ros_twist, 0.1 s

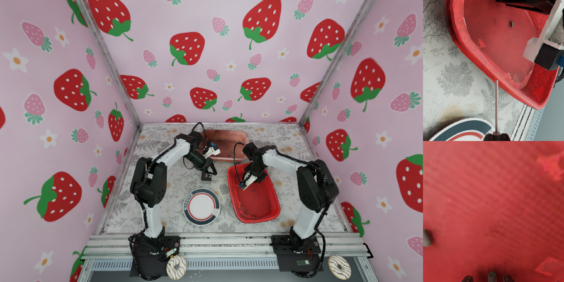R 294 -155 39, 1 2 -100, 74 67 2, 22. L 284 47 134, -29 -71 -65, -51 -46 73, 4. Camera -124 63 878, 63 0 -77, -1 -100 0

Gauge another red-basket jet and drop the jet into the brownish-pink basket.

right_twist: {linear: {x: 0.000, y: 0.000, z: 0.000}, angular: {x: 0.00, y: 0.00, z: 0.00}}
right_gripper: {position: 0.022}
left_twist: {linear: {x: 0.000, y: 0.000, z: 0.000}, angular: {x: 0.00, y: 0.00, z: 0.00}}
left_gripper: {position: 0.000}
